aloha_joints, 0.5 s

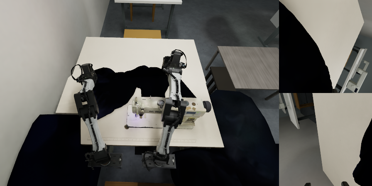R joints -8 123 115 -23 -15 90, 615 -211 256, 86 14 -49, -51 7 -86, 33. L joints 17 137 107 -4 -1 -103, 627 356 101, 79 25 -56, 46 37 81, 8. Camera -83 -32 953, 52 0 -85, 2 -100 2
[0.293, 2.396, 1.868, -0.074, -0.016, -1.792, 0.09, -0.141, 2.143, 2.004, -0.403, -0.265, 1.564, 0.35]

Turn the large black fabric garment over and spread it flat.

[0.293, 2.398, 1.863, -0.075, -0.015, -1.786, 0.00, -0.142, 2.084, 1.977, -0.367, -0.267, 1.584, 0.36]
